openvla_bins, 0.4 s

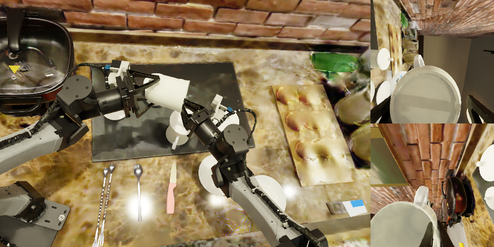R -10 -58 692, -62 -75 22, -20 43 88, 10. L -79 -86 646, 93 -27 26, 11 -45 -88, 92. Camera 862, 20 -41 -89

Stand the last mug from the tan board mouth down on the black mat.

128 128 128 128 128 128 0 132 126 129 128 128 128 255
